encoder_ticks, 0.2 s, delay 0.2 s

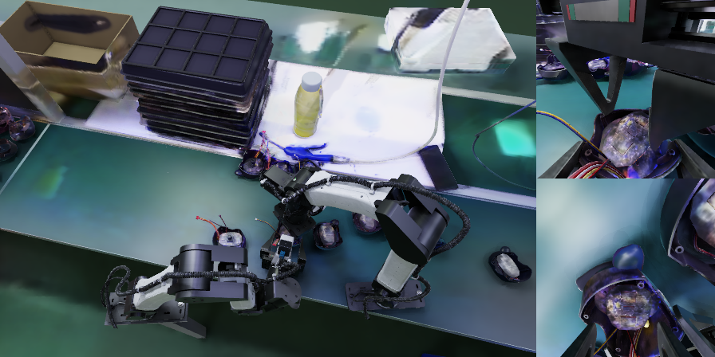R joints 49 98 62 -52 -5 106, 184 -77 55, -4 8 -100, -84 -54 -1, 52. L joints -90 130 42 63 -71 -23, 158 -67 40, 94 -30 -13, -31 -95 -1, 76. Camera -153 -4 925, 50 -2 -86, -4 -100 -1
2606,3163,2750,1457,1993,3258,52,1021,3523,2529,2761,1244,1787,76

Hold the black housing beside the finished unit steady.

2606,3192,2742,1480,1993,3262,51,1019,3524,2527,2755,1243,1787,71
